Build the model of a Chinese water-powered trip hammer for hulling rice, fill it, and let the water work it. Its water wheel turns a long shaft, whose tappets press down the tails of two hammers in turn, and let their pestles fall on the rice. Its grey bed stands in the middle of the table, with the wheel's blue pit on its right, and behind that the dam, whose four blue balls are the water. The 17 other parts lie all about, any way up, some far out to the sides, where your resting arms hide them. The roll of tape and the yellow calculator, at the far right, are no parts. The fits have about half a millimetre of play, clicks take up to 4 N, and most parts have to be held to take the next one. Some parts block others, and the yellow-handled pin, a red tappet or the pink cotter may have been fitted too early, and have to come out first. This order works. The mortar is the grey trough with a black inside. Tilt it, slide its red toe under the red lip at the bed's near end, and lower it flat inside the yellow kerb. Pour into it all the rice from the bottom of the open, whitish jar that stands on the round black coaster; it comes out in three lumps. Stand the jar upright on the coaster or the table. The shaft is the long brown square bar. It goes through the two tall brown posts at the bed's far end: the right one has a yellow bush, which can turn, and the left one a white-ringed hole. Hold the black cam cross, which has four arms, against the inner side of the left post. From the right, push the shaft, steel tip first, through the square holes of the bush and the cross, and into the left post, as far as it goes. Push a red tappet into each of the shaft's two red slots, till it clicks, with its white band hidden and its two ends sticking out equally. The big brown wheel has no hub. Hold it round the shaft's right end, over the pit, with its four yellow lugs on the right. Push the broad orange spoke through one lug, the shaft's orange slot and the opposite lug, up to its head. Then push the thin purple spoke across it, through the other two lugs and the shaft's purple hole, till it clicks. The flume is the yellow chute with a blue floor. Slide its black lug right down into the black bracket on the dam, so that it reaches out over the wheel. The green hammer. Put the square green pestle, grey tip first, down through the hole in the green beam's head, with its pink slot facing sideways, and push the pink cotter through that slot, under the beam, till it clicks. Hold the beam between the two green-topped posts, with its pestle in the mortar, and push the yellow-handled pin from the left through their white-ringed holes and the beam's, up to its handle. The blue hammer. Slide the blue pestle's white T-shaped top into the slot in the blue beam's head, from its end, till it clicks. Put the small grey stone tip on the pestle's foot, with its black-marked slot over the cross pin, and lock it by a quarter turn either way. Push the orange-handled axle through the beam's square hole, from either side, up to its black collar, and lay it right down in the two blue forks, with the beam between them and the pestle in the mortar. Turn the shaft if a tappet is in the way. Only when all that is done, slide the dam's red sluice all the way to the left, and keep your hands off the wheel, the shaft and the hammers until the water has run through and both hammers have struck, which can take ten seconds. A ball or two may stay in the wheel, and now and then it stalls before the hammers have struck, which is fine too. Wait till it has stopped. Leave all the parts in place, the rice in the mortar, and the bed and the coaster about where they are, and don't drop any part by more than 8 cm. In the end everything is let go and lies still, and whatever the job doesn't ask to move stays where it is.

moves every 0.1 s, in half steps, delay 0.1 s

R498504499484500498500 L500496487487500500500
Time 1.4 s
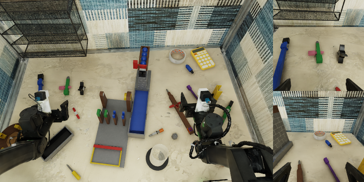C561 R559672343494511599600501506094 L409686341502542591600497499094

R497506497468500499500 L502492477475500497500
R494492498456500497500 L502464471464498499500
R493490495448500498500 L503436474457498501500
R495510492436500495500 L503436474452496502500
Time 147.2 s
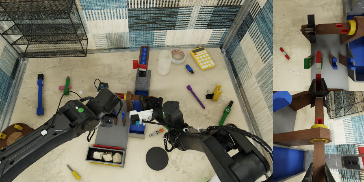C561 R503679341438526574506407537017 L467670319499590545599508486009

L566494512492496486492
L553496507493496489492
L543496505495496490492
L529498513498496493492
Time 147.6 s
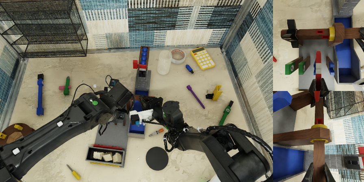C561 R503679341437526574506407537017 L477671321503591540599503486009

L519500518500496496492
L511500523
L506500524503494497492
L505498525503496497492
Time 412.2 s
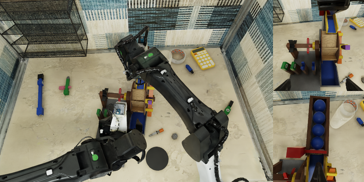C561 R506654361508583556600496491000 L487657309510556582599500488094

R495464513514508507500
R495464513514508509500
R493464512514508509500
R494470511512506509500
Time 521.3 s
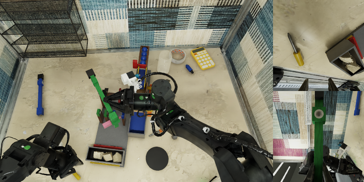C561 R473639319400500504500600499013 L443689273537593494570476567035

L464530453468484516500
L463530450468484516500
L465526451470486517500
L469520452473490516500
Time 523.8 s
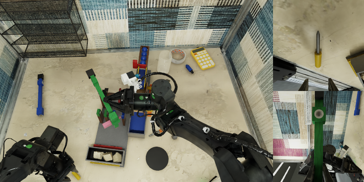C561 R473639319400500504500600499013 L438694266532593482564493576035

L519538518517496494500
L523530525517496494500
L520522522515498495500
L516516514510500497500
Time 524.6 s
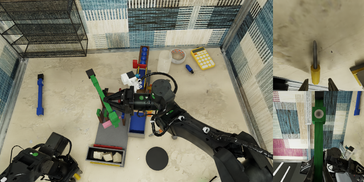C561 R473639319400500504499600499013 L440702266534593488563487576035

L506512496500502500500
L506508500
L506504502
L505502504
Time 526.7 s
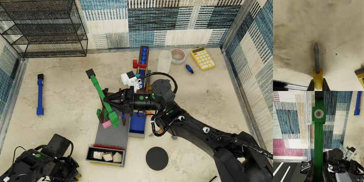C561 R473639319400500504499600499013 L440703264533593486564489576014

L487428506499516502490
L486436527504528501490
L488448534506532500490
L482456536508542501490
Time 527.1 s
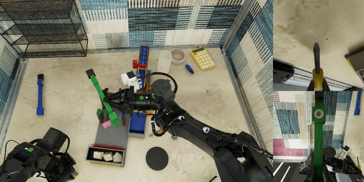C561 R473639319400500504499600499013 L439693267532594484568489572014

L474460531506550502490
L468460535505558504490
L466460539507562505490
L470466536505566504490
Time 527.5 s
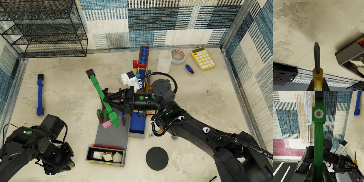C561 R473639319400500504499600499013 L436688274527594481582488557014

L470470534505566504490
L472474535503566503490
L472476536504566501490
R496502500497510503490 L474482531504560501490
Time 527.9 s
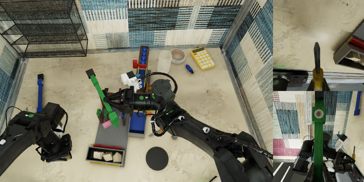C561 R473639319400500504499600499013 L433685281519595477595488530014

R490502498494522504490 L476486523504554501490
R489506496492528505490 L479488516501548503490
R486502491493530508490 L483488517501544503490
R489496494495530509490 L483488528501550503490
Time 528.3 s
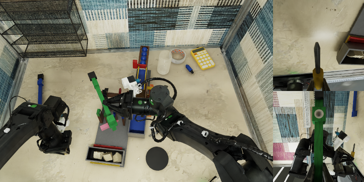C561 R471642317401500511499600495013 L431684285512596474599489505014

R490498498494532511490 L484490537502556501490
R492498499494532511490 L483490545502560501490
R491498497496532511490 L483490545502562501490
R493500495496532511490 L481490544501564503490
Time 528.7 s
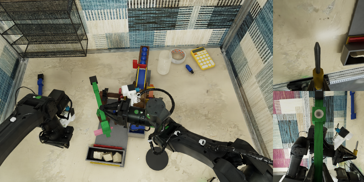C561 R469645314403499523497600491013 L429684292505596474598490481014

R495498496496532511490 L481490544501564503490
R494502498495532513490 L480490544501564503490
R496504499495532513490 L481490544501564503490
R494512498495532513490 L481490544501564503490
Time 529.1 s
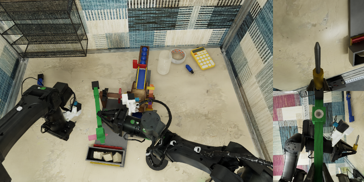C561 R467648310406498534493599489013 L427684300497597475589491455014

R494524498493532512490 L481490544501564503490
R494538500492532510490 L483490545501566503490
R493550502488530508490 L483492547501566503490
R493552502489530507490 L484492549501566503490
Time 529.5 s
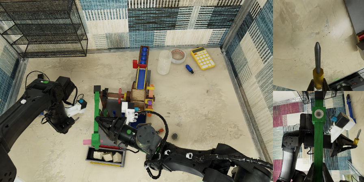C561 R465651307411494545488598488013 L425683307489597479572494431014

R492550497489530507490 L485492552501566503490
R490552492489524507490 L484492554501564503490
R488556487488518504490 L485494558502564501490
R492554497484512503490 L485494558504564501490
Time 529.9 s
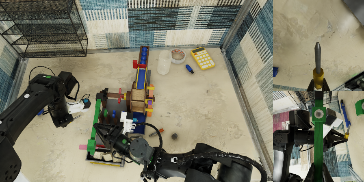C561 R462659303416495554485598484013 L424683314482597484549495413014

R497548503482510502490 L487494559504566501490
R503542510485508501490 L487494559504566501490
R502542511485504499490 L486494561504564501490
R502538507488502498490 L487496546504546501490
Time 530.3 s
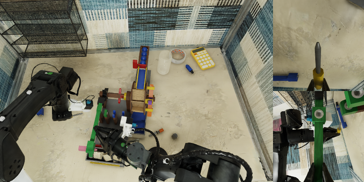C561 R461664303418498557482596479013 L423683321478597491520496402014

R500534504491502497490 L486496544504540501490
R499528502494500498490 L487494540504536501490
R499528502495500496490 L487494540502532501490
R499526502495500496490 L496494533502524501490
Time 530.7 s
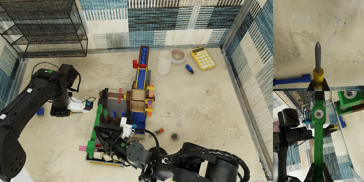C561 R461665303418498558481595476013 L422683326477597497501497400014

R499526502496500494490 L504496525502518501490
R499524502 L511496517503514499490
R499516502 L515496516503512499490
R499508502 L518496515503512499490
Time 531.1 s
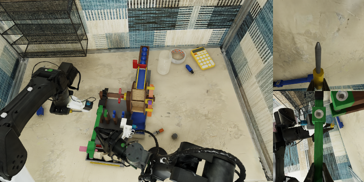C561 R461668303418501558483595475013 L421683328476597499494498400014

L516496514501510498490
L512496513501508498490
L506496513501506498490
L503496510
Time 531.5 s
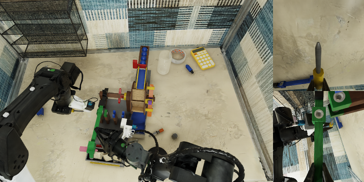C561 R461668303418501558483595475013 L423683329476597500491498400014

L503496510
L505496510
L504496508
hold
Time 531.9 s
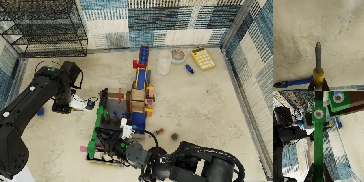C561 R461668303418501558484595475013 L423683330476597501490498401014

hold
hold
hold
hold
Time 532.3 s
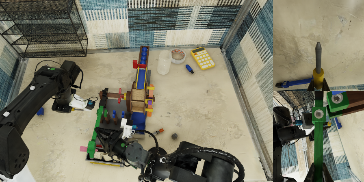C561 R461669303418502558484595474013 L424683330476597501489499401014

R501494498504502512490
R500490496506502524490
R500496496506502524490
R501494496504502518490
R503494497501502513490
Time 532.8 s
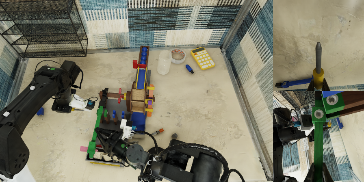C561 R461671304419497558479595476013 L424683330476597501489498401014

R503496497501502509490
R503502497500502506490
R503508497
R503506497
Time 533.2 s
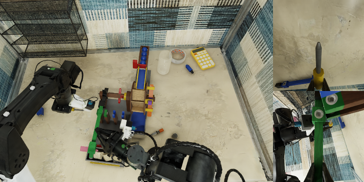C561 R461671304419494558476594476013 L424683330476597501489498401014

R503512499
R501516498
R501516498
R500500500500500500490
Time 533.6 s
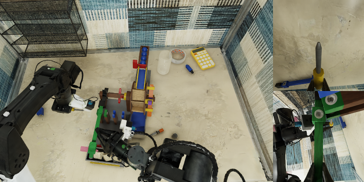C561 R461671304419492558475594477013 L424683330476597501489498401014

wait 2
R499502497
R501502496
R504504495497500497490
R508502495
R511502493
R512502496
R510500495
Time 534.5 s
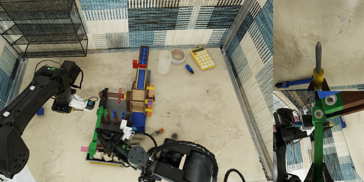C561 R461671304419493558475594477013 L424683330476597501489498401014

R505514498495502483490
R501526498493502467490
R500528500492502459490
R498526499493500457490
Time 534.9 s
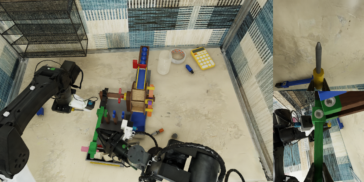C561 R462671304419499559480595475013 L424683330476597501489498401014

R496512500497500467490
R494502500500500477490
R497506503501502485490
R498508506502502490490
